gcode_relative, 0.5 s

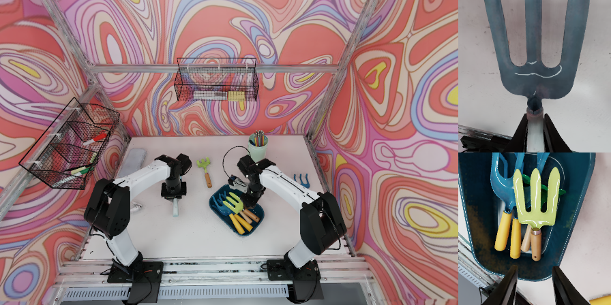R 238 -144 120, -3 11 -99, 80 -59 -8, 42. L 276 185 83, -5 12 -99, 12 -98 -13, 20. Camera -126 -54 899, 64 -1 -77, -1 -100 0

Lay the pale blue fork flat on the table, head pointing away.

T1 G91 G1 X-0.2 Y0.4 Z0.0 A0.0 B0.0 C0.0 S42.4
T2 G91 G1 X5.6 Y20.2 Z-12.7 A-0.2 B0.7 C-1.9 S6.7
